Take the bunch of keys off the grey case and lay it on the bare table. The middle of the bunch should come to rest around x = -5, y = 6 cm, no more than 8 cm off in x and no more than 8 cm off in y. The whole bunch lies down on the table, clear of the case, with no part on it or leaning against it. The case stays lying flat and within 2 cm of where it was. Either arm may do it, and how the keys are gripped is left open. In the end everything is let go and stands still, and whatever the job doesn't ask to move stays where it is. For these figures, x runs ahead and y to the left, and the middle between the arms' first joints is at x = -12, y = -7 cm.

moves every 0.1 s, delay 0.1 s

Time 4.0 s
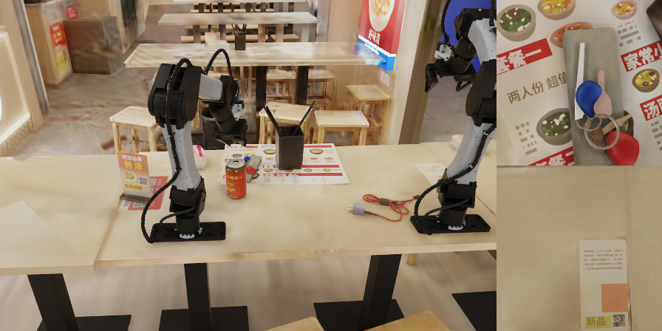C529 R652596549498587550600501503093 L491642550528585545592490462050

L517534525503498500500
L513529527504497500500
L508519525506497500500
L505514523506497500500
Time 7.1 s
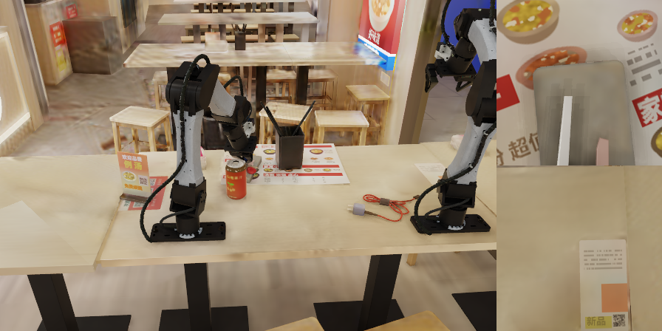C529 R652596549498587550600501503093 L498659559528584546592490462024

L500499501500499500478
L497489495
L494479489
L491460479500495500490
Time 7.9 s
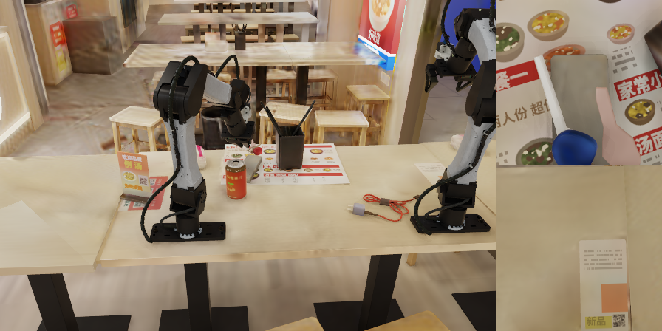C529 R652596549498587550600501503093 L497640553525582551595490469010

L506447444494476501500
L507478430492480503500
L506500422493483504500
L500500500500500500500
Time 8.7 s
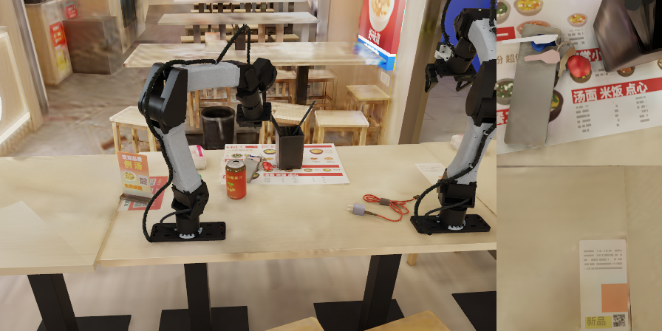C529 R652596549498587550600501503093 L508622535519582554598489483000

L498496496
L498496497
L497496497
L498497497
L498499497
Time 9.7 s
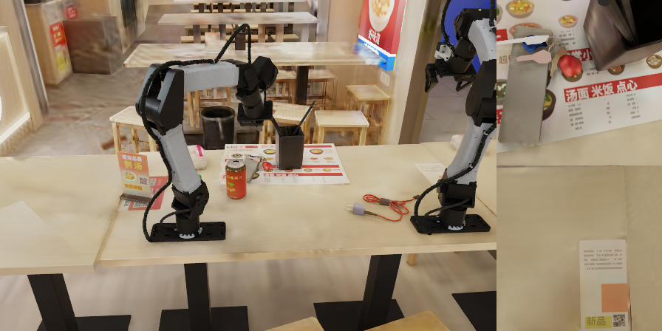C529 R652596549498587550600501503093 L509620534521581555597487481000

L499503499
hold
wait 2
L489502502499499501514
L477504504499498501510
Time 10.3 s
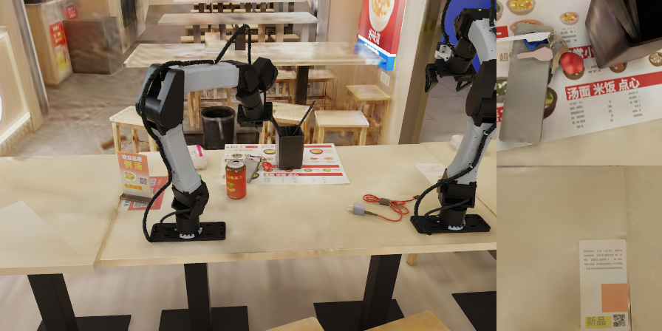C529 R652596549498587550600501503093 L508621534521581554597488482002

L464506507492486500515
L458506507487476500506
L461507509480465498513
L463509512476457495510
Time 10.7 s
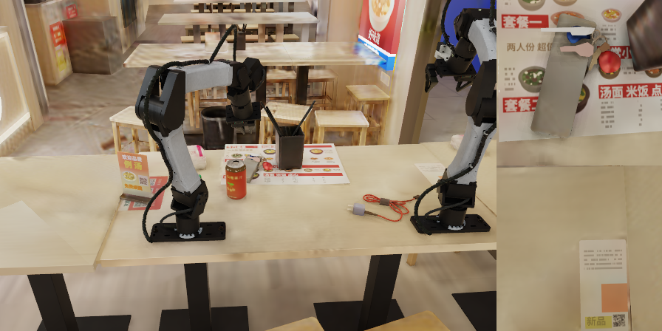C529 R652596549498587550600501503093 L497622537511586550599488499020

L467515515473451491514
L470519514472447488509
L482521515473446484514
L493522517475446481510
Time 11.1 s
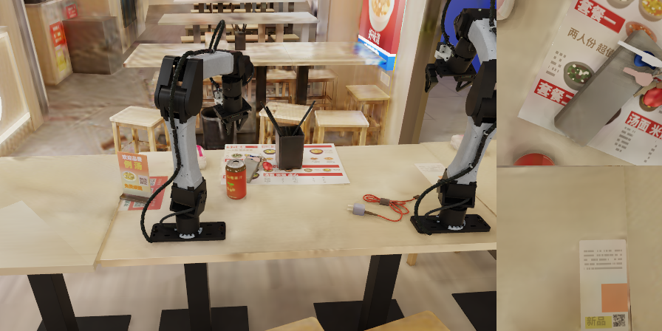C529 R652596549498587550600501503093 L488625544498594533589486544035

L506523520478446477514
L515523522480445474510
L522520522484450474505
L525518523488454476500
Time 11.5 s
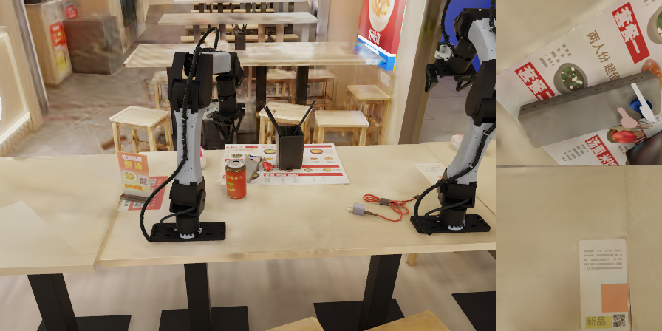C529 R652596549498587550600501503093 L488632553505599512550487586054

L524513522493465481500
L521510521496473485500
L514506515497483490500
L508504510497490493500
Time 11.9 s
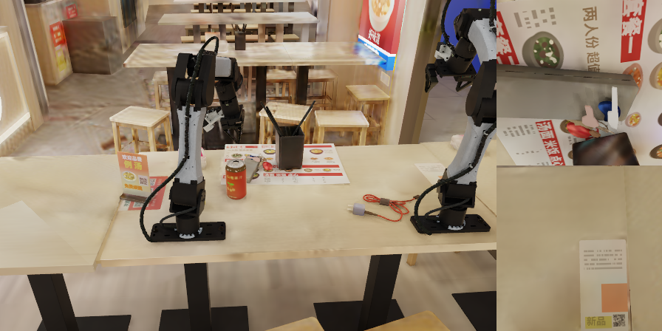C529 R652596549498587550600501503093 L494637559520598509510489599054

L504504505497495496500
L502504504498497497500
L501504503498498498500
L501504503498498499500
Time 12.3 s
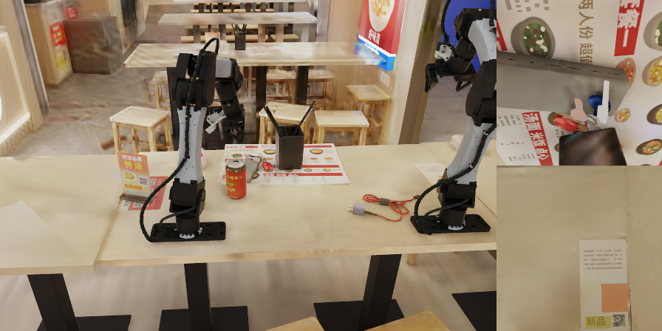C529 R652596549498587550600501503093 L495637561523597510504489599054

L500504502
L500502501
hold
hold
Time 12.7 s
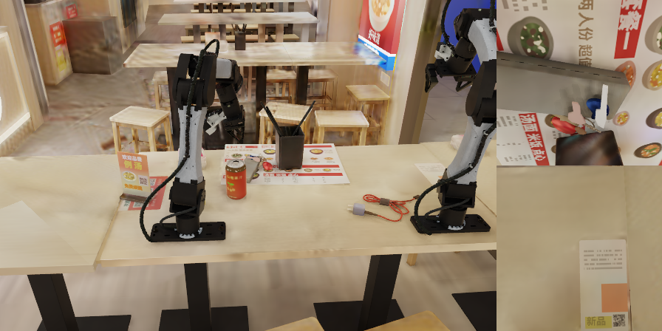C529 R652596549498587550600501503093 L495638561524597509502491600054

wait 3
L507513504
L514526508500501499500
L519542509
L523553508
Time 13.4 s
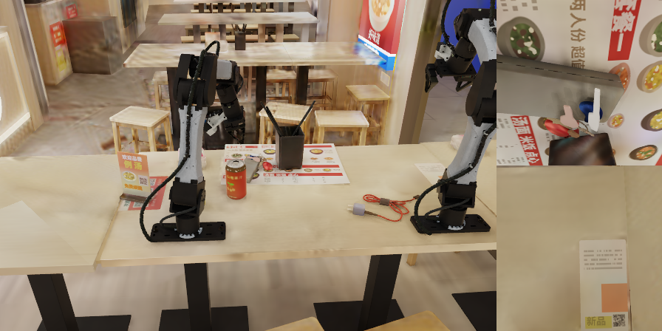C529 R652596549498587550600501503093 L496639563524597509501490599054

L521546504
L517534504
L511520504
L509513502
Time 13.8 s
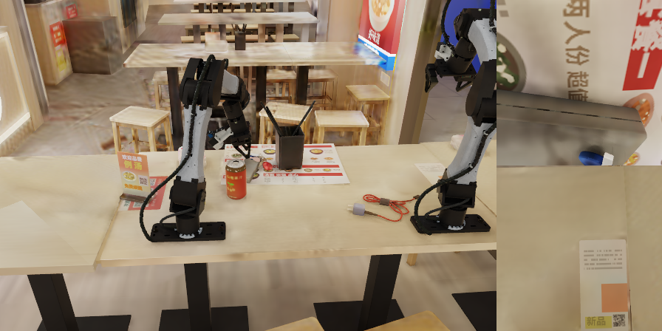C529 R652596549498587550600501503093 L501654565524597507502492600054

L507511499
L506510496
L504509494
L504509493
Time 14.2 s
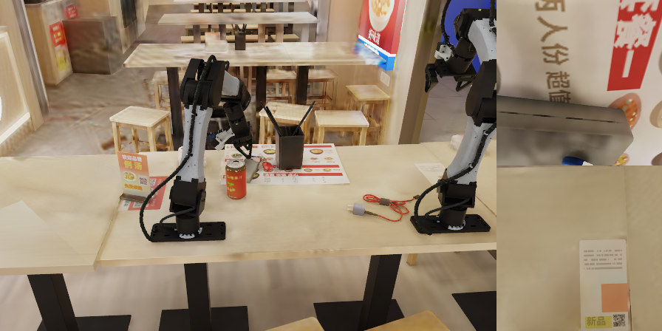C529 R652596549498587550600501503093 L502655567525596510501489599054

L504508492
L504508492
L503507493
L501504496
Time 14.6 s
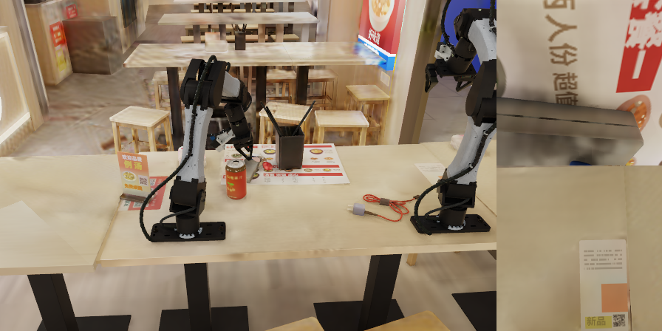C529 R652596549498587550600501503093 L503656566525596509502490600054

L500502499
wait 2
L500502500
L501504500
L501504500
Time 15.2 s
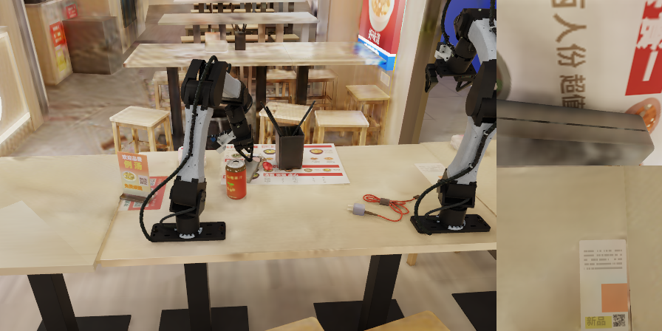C529 R652596549498587550600501503093 L503657565525597508502491600054

L500503500
L500501500500500500460
L500500500500500500460
L499500500500500500465
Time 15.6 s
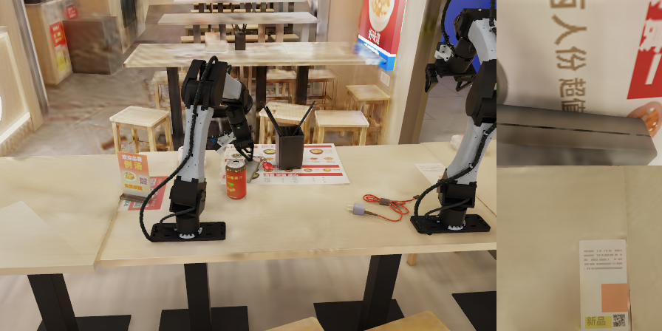C529 R652596549498587550600501503093 L503658565525597508503491600036

L499500500500500500465
L499500500500500500465
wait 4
L499493500
L500486500
L499473496
L498459494
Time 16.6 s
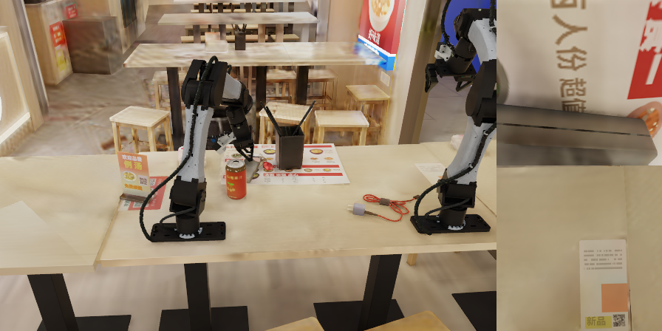C529 R652596549498587550600501503093 L503658565524597508503492600036

L496449485
L494441476504500499490
L493444472504500499490
L493455470
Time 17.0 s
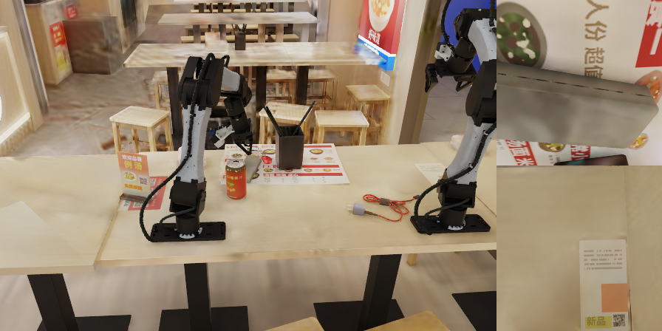C529 R652596549498587550600501503093 L502648561524597508503491600036

L496474478
L498487485
L500491492
L500490495
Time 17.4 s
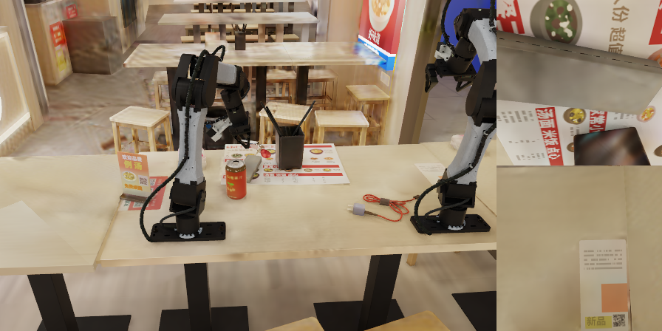C529 R652596549498587550600501503093 L500641556525597508503491600036

L500489497
L501489498
L501489498
L500490499
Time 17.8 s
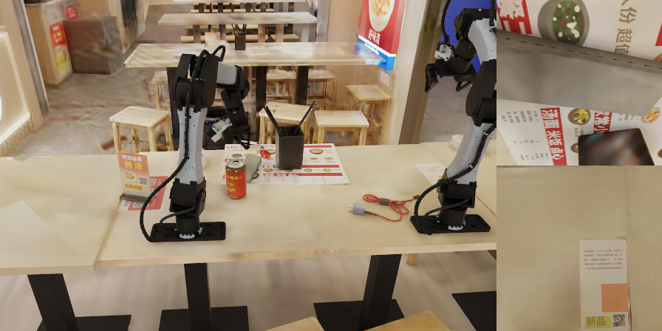C529 R652596549498587550600501503093 L500641554524597507503492600036

L500493500
L500497501
hold
L500500502
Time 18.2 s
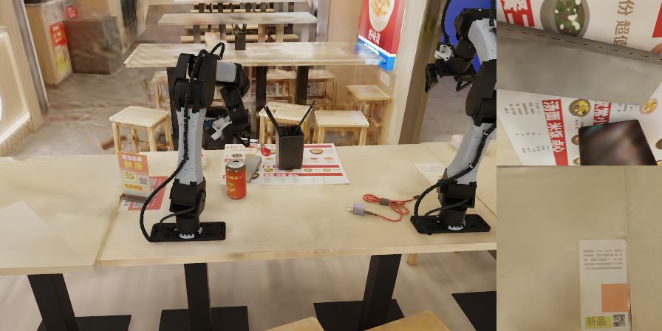C529 R652596549498587550600501503093 L501639554525596508503491600036

L500500502
L500500502
L500500502
L500500502
L500500502
L500500502
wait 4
L498495492
L497489484
L494477468499503500490
L492467452499506500490
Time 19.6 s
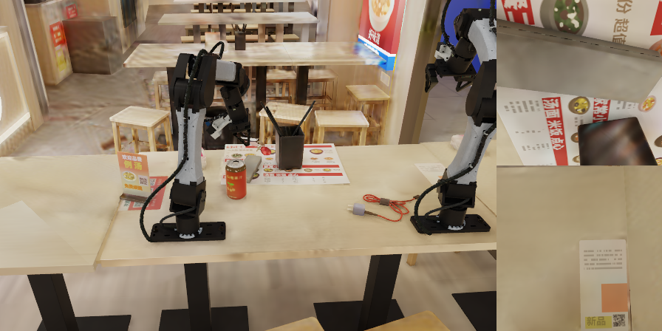C529 R652596549498587550600501503093 L500637553525596509503490599036

L494464434496521501490
L498468421493536502490
L508483416489550503490
L516493415488558503490
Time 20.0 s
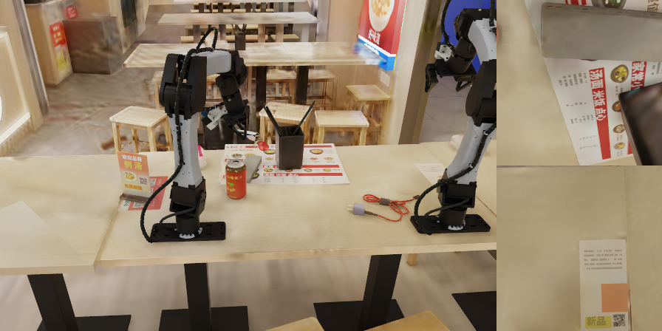C529 R652596549498587550600501503093 L499625537525597505522489597036

L524504421488562503490
L527510427490563504490
L528521435490562505490
L527531441490561507490
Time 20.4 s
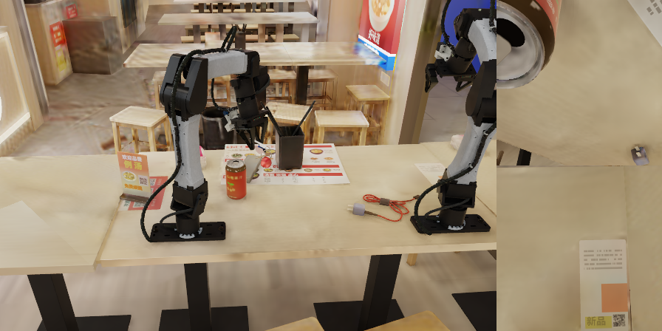C529 R652596549498587550600501503093 L506624517519597486570497572036

L525546448492560510490
L523554452494559511490
L517559464497549509490
L512562476499540506490
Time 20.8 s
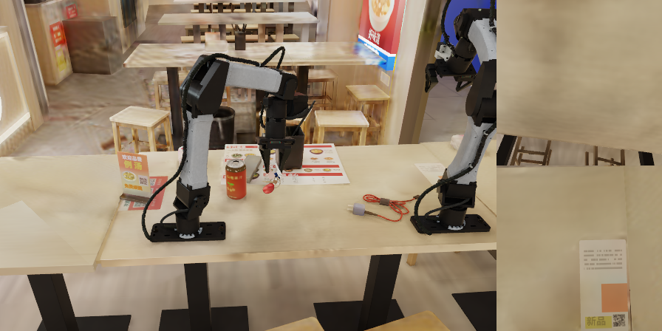C529 R652596549498587550600501503093 L519637497495596472599508508036

L504557489500524504490
L500551496501513502490
L498540500501506501490
L498531500500504501490
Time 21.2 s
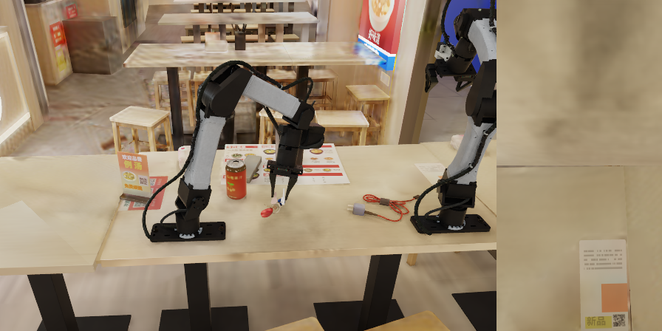C529 R652596549498587550600501503093 L522653493484595473598511483036

L498522499500503501490
L495518498499502502490
L492513496499502503490
L491510495499502504490
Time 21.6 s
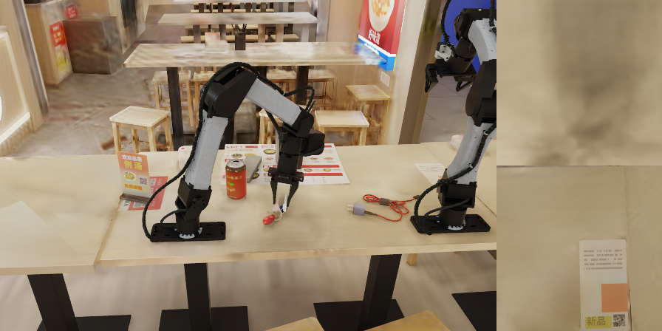C529 R652596549498587550600501503093 L524659494487596475598509482036

L490508495498502505490
L489508494498502505490
L489508494498502505490
L489507494498502505490
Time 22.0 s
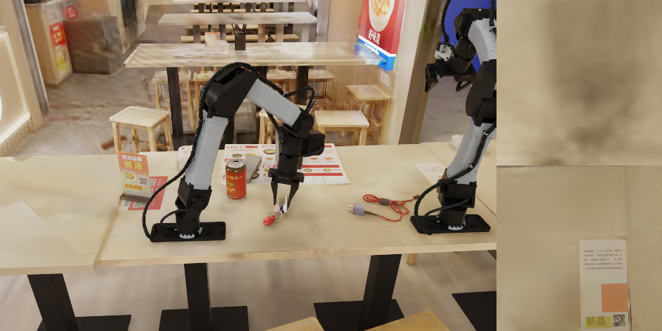C529 R652596549498587550600501503093 L524659494487596475598508482036

L491506495498502505490
L494503497499501503490
L495501498
L496500499
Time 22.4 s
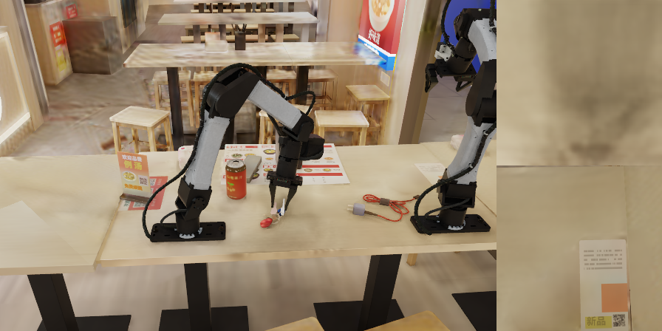C529 R652596549498587550600501503093 L522661493484595474597511481036

L498499499
hold
hold
L500499500500500500525
L500499500500500500525
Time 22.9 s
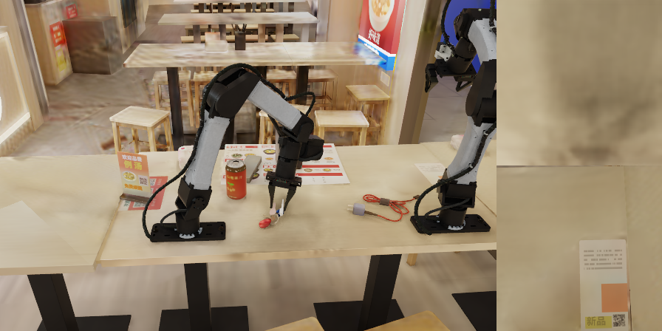C529 R652596549498587550600501503093 L521661493483595474597512480036

L500499500500500500521
hold
hold
hold
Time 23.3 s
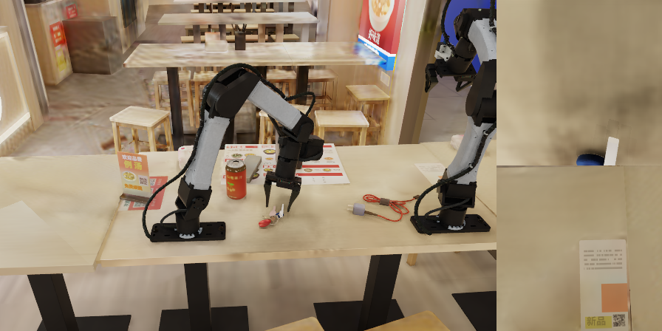C529 R652596549498587550600501503093 L521661493483595474597512480059

L502487503
L503474505
L507455509
L508442513
L505444512
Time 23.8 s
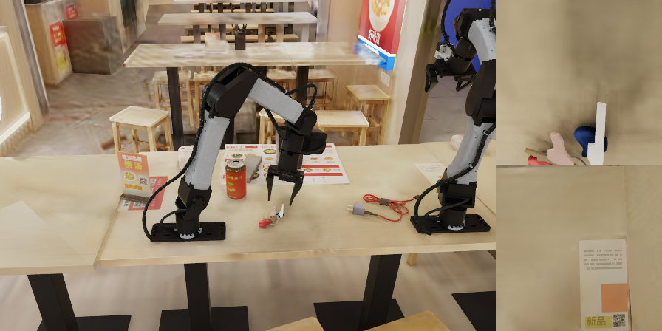C529 R652596549498587550600501503093 L524654494483595474597512480059

L499452509
L492470505
L492483502
L493491502
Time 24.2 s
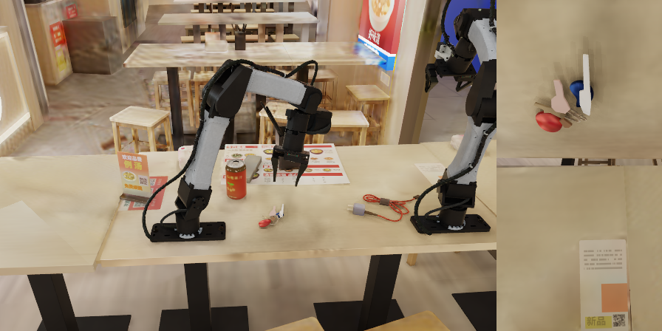C529 R652596549498587550600501503093 L526642496483595474597512479059

L497493503
L499494504
L501494505
L501495505
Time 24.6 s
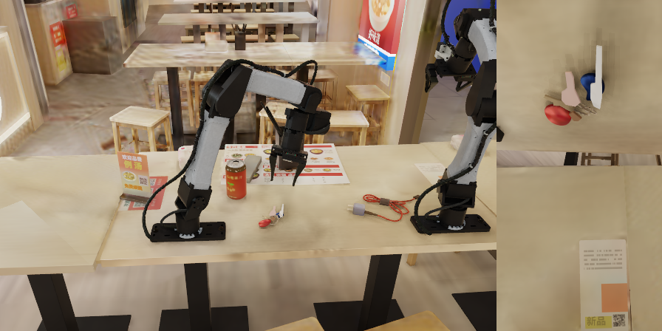C529 R652596549498587550600501503093 L524641496481594473597514479059

L502495503
L501497501
L501498501
hold
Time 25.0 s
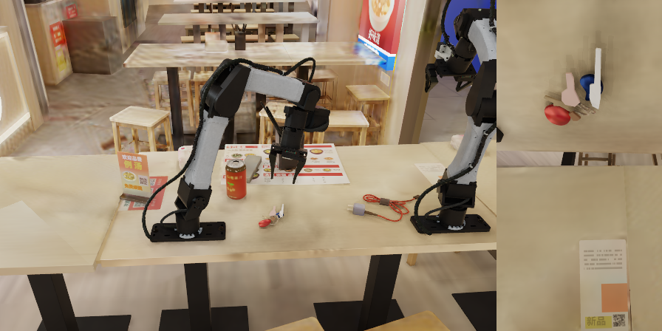C529 R652596549498587550600501503093 L524640497482595474597513480059

hold
hold
hold
hold
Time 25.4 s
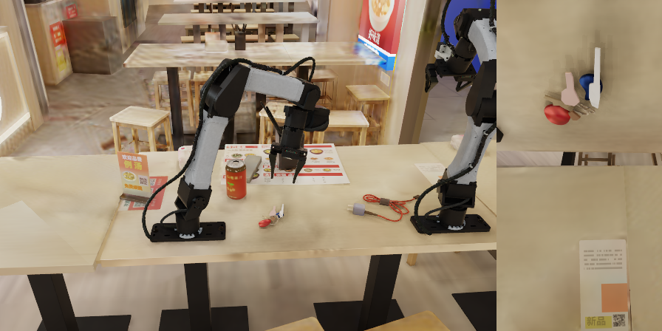C529 R652596549498587550600501503093 L524640497483595474597512480059

hold
hold
hold
hold
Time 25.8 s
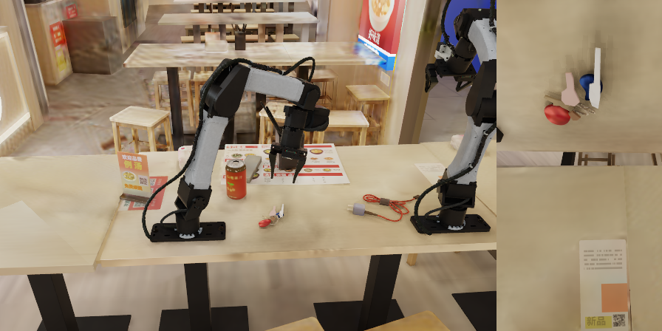C529 R652596549498587550600501503093 L524640497483595474597512480059

hold
hold
hold
hold
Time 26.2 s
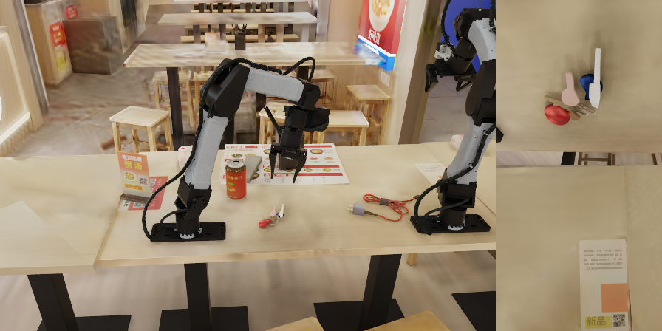C529 R652596549498587550600501503093 L524640497483595474597512480059

done
